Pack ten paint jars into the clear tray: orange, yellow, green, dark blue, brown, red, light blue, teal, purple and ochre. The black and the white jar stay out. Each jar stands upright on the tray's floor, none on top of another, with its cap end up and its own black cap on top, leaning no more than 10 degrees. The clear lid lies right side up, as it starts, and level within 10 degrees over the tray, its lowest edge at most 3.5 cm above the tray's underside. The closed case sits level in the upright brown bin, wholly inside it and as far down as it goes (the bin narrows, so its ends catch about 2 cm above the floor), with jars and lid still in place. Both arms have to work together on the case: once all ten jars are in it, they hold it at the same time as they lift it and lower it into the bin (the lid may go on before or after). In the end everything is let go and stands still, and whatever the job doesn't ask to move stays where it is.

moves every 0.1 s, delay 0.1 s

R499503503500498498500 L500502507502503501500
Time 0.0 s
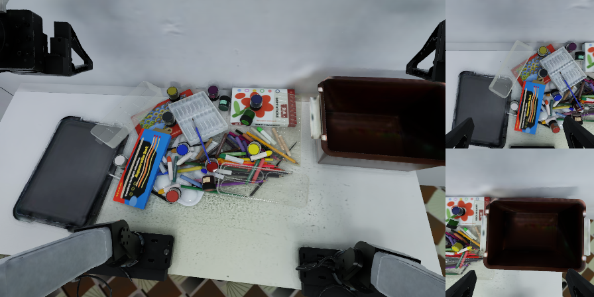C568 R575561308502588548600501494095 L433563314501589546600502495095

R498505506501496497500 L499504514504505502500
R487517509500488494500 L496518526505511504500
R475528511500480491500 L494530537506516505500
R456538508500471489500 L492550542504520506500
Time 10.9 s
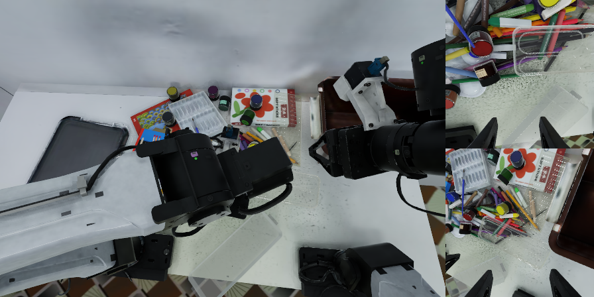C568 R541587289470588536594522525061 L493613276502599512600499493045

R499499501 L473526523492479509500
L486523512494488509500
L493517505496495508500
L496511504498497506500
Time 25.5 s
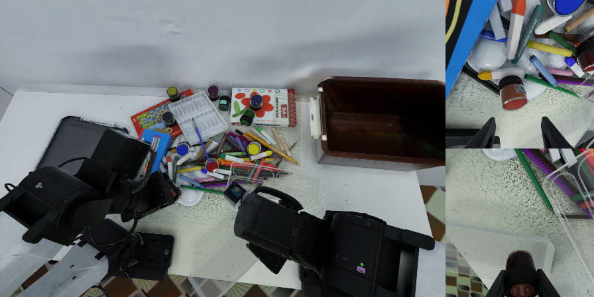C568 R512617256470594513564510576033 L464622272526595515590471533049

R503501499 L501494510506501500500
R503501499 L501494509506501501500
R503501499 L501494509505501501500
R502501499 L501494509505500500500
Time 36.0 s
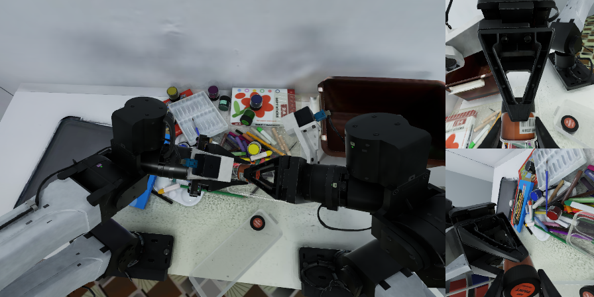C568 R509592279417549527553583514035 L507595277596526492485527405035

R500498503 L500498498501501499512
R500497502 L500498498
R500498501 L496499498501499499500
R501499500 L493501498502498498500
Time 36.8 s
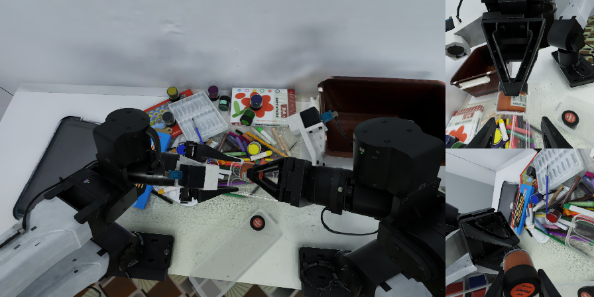C568 R511590278417545534553583518035 L501593276598521504496537407049

R505526484502495479490 L479496512496483499500
R501533474501489472490 L485501518482482504500
R501535465505481466490 L490506525467479508500
R505537464508478463490 L490502531461475510500
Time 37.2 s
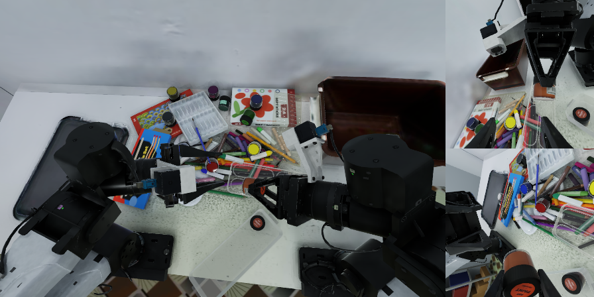C568 R510596271424559527565572525035 L496591279597520516509535407049

R513540465513475462490 L489504534457472511500
R519543466516472461490 L486510533454469512500
R522539471517472466490 L482517529454468513500
R521534474517472470490 L479520527454467513500
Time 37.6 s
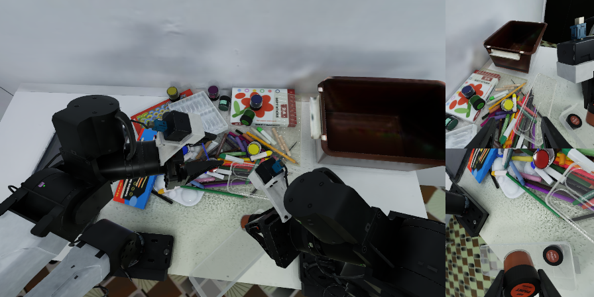C568 R510609255446583511572539558035 L494591289587540528533494406049

R517527483512479477490 L476522523457466514500
R512521488508485483490 L474524520458465515500
R509517497504493486490 L472525516461464516500
R507514501502497488490 L470526514462464517500
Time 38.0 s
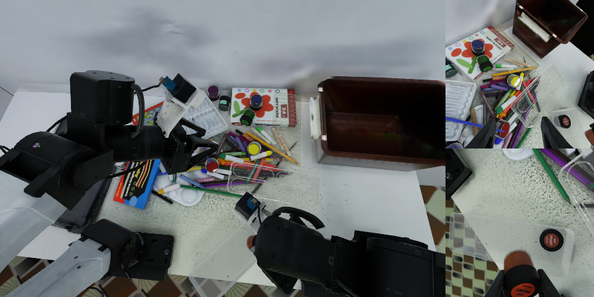C568 R512615249459591509564521574035 L489596295573561530558466426049

R505510502501499491490 L468525511465463518500
R503506502501499494490 L466525509467463519500
R502501502501499496490 L464526505469463520500
R501500502 L462526503471463521500
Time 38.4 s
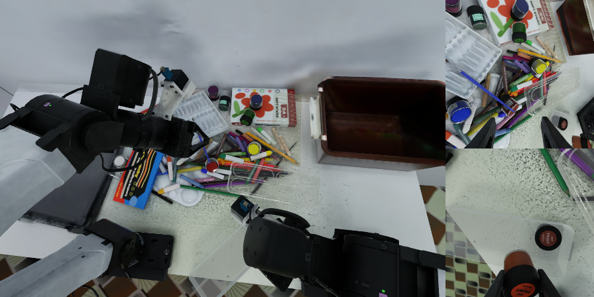C568 R514619249468594509565515575035 L481605299550583524585458469049

R501499502 L461525501473464523500
R502499501 L461524501475465524500
R502499501 L465521501479470522500
R502499501 L468519500483475521500
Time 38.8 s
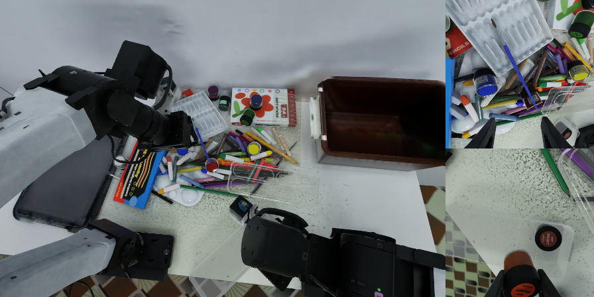C568 R513619249468594509565515575035 L473613300526596511596473507049

R502499501 L477515501487483516500
R502499501 L484511504491489512500
R502500501 L490509505492493509500
L493509506493496508500
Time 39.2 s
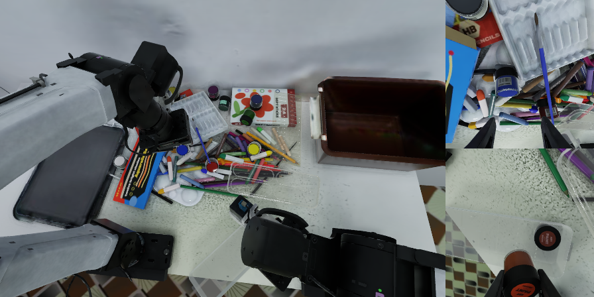C568 R513618249469594509565514575035 L470618302516599504597484520049

L494507503494497507500
L493505501496498506500
L493501498497499505500
L493499498498499504500
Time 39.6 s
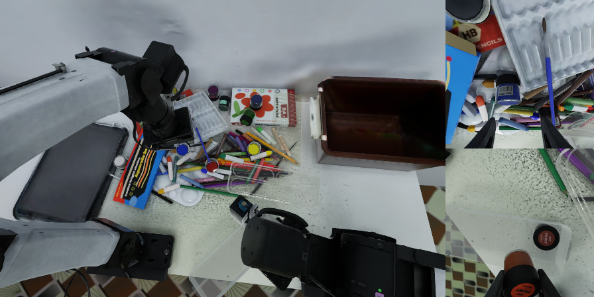C568 R514618249469595510564513575035 L470620303513599500597488523049

L493499498498499504500
L493499498498499504500
L493499498498499504500
L493499498498499504500
L494500499498499504500
L495500499498499503500
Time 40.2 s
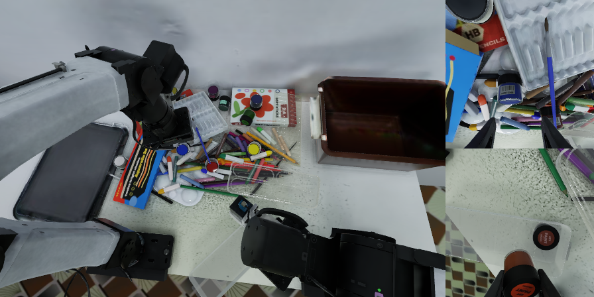C568 R514619249469595510564513575035 L469620303511599499597489523049

L497501499
L498500499
L498500499
hold
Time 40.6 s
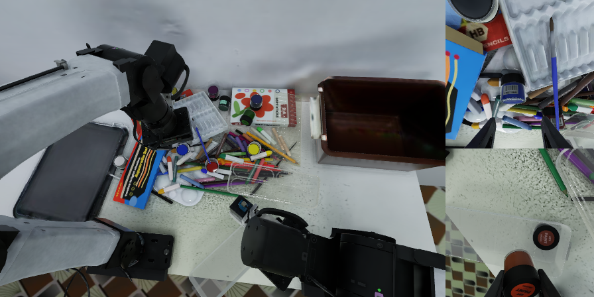C568 R514619249469595510564513575035 L469620303510599498597491523049

hold
R498500500499502499490 L498504500499503501500
R496501500498503498490 L498509500497507501500
R495505499497503494490 L497516499494507502500
R494509498496503491490 L497521498491506503500
R494511498496503489490 L498520498492505503500
